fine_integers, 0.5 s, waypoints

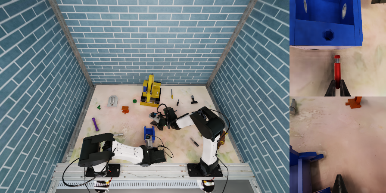R 314 -2 18, 21 78 -59, 96 -27 -1, 0. L 113 5 24, 50 -22 -84, 0 -97 25, 9. Camera -130 62 874, 64 -1 -77, 0 -100 1
31425,-243,1846,-19145,-14434,-9601,0,11330,518,2432,27941,1025,7462,915

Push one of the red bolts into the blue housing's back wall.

30939,-145,1842,-18713,-14653,-9680,0,11346,544,2488,27881,997,7459,0
